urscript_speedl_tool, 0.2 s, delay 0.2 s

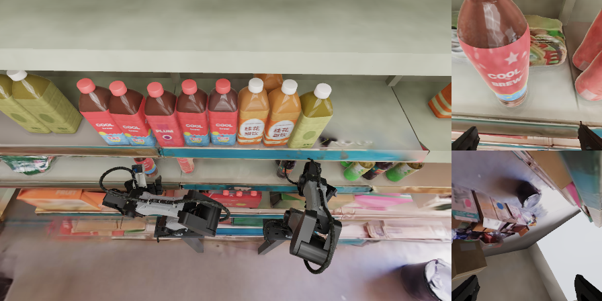R 427 905 269, 70 70 -16, 59 -43 68, 92. L -324 849 360, -3 54 84, 100 -3 6, 93. Camera 1297, 0 86 51, 100 0 0

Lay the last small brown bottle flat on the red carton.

speedl(in_tool([-0.017, -0.007, 0.021, 0.09, -0.07, 0.10]), a=5) # right
rq_move(0) # right
speedl(in_tool([-0.015, -0.029, 0.002, -0.05, 0.05, -0.06]), a=5) # left
rq_move(0) # left
